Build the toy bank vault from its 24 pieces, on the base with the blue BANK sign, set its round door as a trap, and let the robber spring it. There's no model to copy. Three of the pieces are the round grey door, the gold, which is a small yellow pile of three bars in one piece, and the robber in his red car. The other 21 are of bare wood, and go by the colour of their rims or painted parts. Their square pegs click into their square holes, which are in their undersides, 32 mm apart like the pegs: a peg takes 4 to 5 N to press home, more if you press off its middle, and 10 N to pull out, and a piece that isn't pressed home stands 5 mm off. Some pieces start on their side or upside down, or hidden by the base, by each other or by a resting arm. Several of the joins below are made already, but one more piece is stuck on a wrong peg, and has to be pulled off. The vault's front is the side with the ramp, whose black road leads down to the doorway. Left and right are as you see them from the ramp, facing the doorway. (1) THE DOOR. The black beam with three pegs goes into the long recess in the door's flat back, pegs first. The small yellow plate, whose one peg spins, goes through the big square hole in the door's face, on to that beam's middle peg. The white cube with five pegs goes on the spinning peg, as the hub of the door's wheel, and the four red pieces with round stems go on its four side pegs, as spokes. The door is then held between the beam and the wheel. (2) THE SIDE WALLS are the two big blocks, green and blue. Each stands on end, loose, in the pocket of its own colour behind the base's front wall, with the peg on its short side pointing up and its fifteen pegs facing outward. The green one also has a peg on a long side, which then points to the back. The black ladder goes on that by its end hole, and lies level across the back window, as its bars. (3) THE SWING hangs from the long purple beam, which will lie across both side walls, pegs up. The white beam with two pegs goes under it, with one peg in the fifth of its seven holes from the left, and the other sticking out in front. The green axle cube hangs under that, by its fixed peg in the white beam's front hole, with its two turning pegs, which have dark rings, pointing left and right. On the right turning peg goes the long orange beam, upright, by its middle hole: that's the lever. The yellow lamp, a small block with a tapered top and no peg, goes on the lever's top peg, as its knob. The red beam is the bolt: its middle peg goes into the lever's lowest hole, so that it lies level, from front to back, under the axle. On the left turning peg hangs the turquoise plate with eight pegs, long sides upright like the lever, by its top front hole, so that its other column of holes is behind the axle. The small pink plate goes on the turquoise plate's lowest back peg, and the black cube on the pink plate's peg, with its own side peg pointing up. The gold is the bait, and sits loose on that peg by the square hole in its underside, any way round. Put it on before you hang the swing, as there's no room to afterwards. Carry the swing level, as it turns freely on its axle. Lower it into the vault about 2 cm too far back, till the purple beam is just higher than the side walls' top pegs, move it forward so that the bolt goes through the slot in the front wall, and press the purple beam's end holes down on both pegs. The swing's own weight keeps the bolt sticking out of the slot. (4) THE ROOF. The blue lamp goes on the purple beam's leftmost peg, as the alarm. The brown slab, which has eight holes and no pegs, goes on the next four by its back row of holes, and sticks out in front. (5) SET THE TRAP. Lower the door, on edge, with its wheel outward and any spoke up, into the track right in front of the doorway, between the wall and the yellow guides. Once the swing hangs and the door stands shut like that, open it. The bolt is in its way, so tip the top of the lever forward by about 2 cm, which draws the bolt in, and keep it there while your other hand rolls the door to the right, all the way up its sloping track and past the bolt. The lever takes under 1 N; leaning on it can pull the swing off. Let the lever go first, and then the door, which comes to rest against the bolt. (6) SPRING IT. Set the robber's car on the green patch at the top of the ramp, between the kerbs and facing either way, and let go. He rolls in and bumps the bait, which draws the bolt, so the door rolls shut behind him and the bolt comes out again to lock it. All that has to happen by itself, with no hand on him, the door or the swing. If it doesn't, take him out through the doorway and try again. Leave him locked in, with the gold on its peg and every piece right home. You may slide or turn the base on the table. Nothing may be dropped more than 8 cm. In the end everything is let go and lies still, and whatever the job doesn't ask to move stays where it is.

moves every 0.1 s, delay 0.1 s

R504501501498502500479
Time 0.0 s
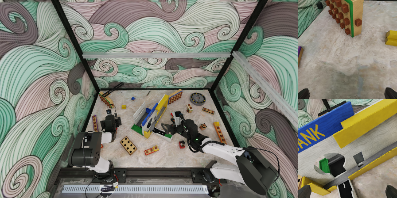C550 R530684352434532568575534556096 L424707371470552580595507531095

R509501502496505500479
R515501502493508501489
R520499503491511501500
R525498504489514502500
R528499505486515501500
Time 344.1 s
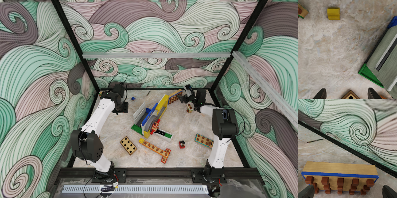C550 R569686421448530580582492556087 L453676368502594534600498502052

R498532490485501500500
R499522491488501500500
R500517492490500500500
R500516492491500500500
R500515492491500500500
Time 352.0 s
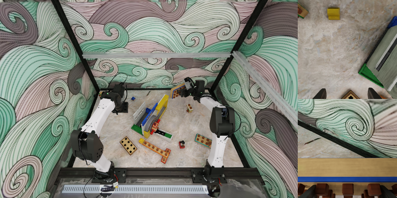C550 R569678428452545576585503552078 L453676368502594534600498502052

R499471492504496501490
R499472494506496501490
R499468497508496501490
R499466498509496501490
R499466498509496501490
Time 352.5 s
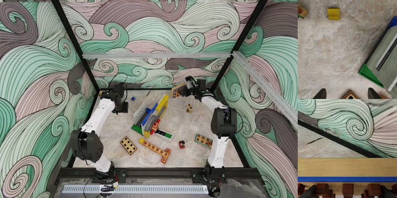C550 R569677426452547574585505552078 L453676368502594534600498502052

R499466498509496501490
R499466498509496501490
R499467498509497500490
R499468499508498500490
R500472500507499500490
R501479501506499500490
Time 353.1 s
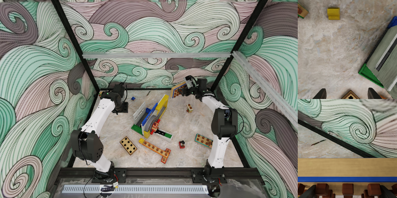C550 R568674426449544574583503555078 L453676368502594534600498502052

R501484501505500500490
R502486501504500500490
R502486501504500500490
R502486501504500500490
R502486501504500500490
R502486502504501500490
R503486502504501500490
R502486502504501500490
R502486502504501500490
R503486502504501500490
R502486502504501500490
R499484500506499499490 L502494498502502499500
R495481498507497498490 L504488497503505498500
R492475496510495496490 L507478494506508497500
R488472494513494494490 L510469492508511495500
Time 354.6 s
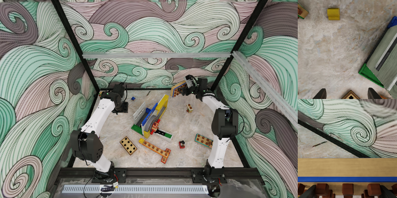C550 R567671425448543574582500558078 L453674368503594535600497500052

R485467492516492492490 L514459490511515493500
R481465489518491491490 L516453488512517492500
R478462486520489490490 L519446488514520491500
R478461484521489489490 L520443487515521491500
R479460483523489489490 L521442485516523491500
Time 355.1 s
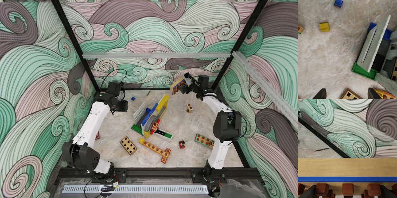C550 R562657422443533575574480564078 L458658364518586548598491481052

R479459482524489488490 L522443484515524490500
R479459481525490488490 L522443483515524490500
R478459481525490488490 L523443483515524490500
R477461479525490488490 L524443481515525490500
R477463477525490489490 L524443480516525490500
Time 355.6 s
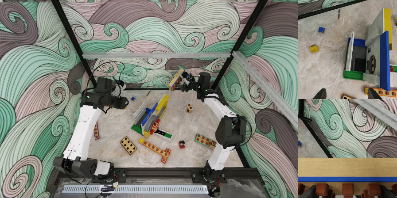C550 R555642415437522575561455565078 L464639360537575555590487458052

R475466475525490489490 L524443479516525490500
R473468474525490489490 L524444479516526490500
R471471473524490490490 L524446479515525491500
R470474472523490490490 L524450481514524491500
R478482480518492493490 L520468487508520493500
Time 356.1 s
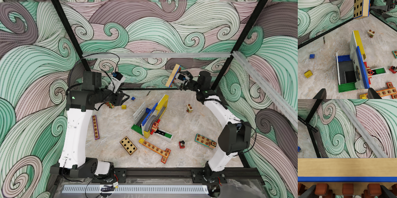C550 R544628405428509569545430556078 L470616354559557558574491434052

R478485480517492493490 L518474489507518493500
R476488478517492494490 L518475489506517494500
R477492480514493494490 L516476490506515494500
R472493476514491495490 L516475489507515494500
R471492474515490495490 L516477489506515494500
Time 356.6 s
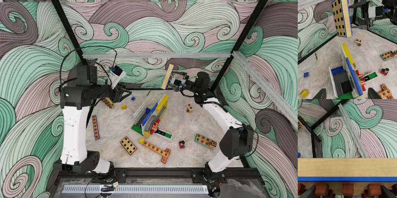C550 R534622396420503560531417547078 L475605351571547552561494421052

R473494475514491496490 L515479491506513495500
R470497473513490496490 L514483493505512495500
R469499472512489496490 L514489494504511496500
R469501472511489496490 L515491496503510496500
R469503470511488497490 L514495498502508497500
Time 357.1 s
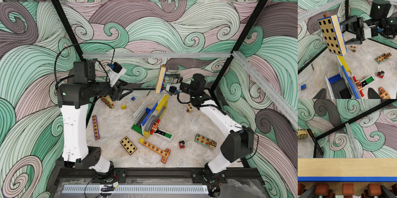C550 R522619384411500546520410538078 L478599349578541548553497415052

R470505469512488497490 L514498500502507497500
R473506471511489497490 L513499501502506497500
R474507469512488497490 L512501502502505497500
R474507467513487498490 L512498500503504497500
R480507473511490498490 L511494498504504497500
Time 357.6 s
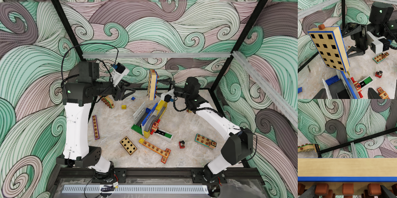C550 R509620369403498526509404527078 L481602351580541544550495413052

R482509473511489498490 L508491497505503497500
R484511474511489498490 L506491498504502498500
R489510481509492499490 L505493498503502498500
R490513481509491499490 L505494498502502498500
R492514482509492499490 L504494498503502498500
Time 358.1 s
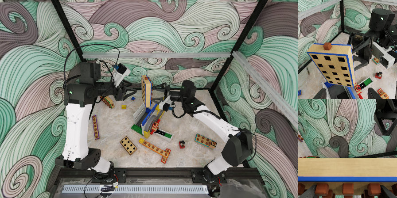C550 R503622360401498510504402517078 L482601351581540544549496413052

R494512487507494499490 L504494498502502498500
R494513487506494499490 L504494498502502498500
R495512488506494499490 L504494497502502498500
R496513490505495499490 L504494497502502498500
R496513491504496499490 L504494497502502498500
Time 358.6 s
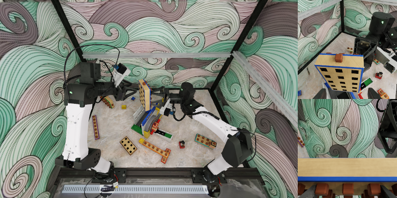C550 R502624353400498498502400507078 L482601351581540544549497413052

R497513492503497499490 L504494497502502498500
R497513493503497499490 L504494497502502498500
R496513493503497499490 L504494497502502498500
R496513493503497499490 L503496497
R496513494502497499490 L503497498
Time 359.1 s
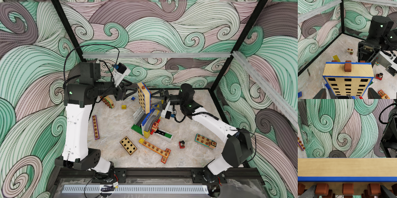C550 R501625350400498492502400502078 L483600351581538544549498413052

R497513497 L502499499
R497511500 L502499499
R497511502 L502499499
R497511503498502499490 L502499499
R497511503497503499490 L502499499
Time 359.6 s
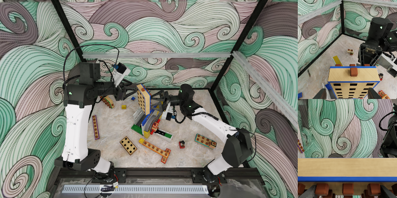C550 R501626348401498488502400498078 L483600350581538544549498413052

R497511504497503499490 L502499499
R497511504497503498490 L502499499
R497510504497503499490 L502500499
R497510504497503499490
R497510504496503498490
